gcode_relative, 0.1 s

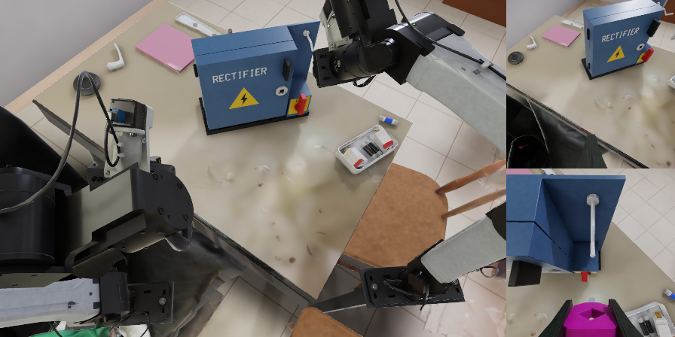R 404 -134 237, 63 12 -76, 20 -98 1, 36. L 161 173 301, 80 -14 -58, -17 -99 0, 0. Camera -60 53 693, 46 -5 -88, -6 -100 2

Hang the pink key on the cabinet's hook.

T1 G91 G1 X2.8 Y0.8 Z-0.7 A0.0 B0.0 C0.0 S22.1
